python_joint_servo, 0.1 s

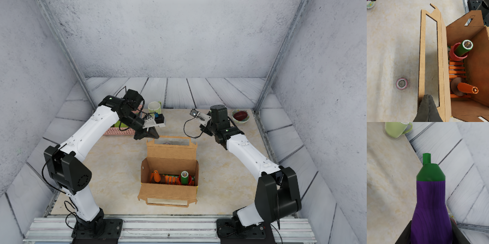R joints 19 84 65 -13 4 -48, 430 -170 248, 83 21 -52, 54 -51 66, 41. L joints -23 103 106 -77 37 64, 309 60 264, -3 -65 -76, -100 4 0, 0. Camera -145 -56 875, 66 0 -75, 0 -100 1
right.servo_j([0.326, 1.463, 1.139, -0.222, 0.062, -0.845])
right.gripper.move(0.041)
left.servo_j([-0.407, 1.801, 1.854, -1.337, 0.648, 1.110])
left.gripper.move(0.000)

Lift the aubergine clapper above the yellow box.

right.gripper.move(0.035)
left.servo_j([-0.374, 1.890, 1.859, -1.274, 0.684, 1.152])
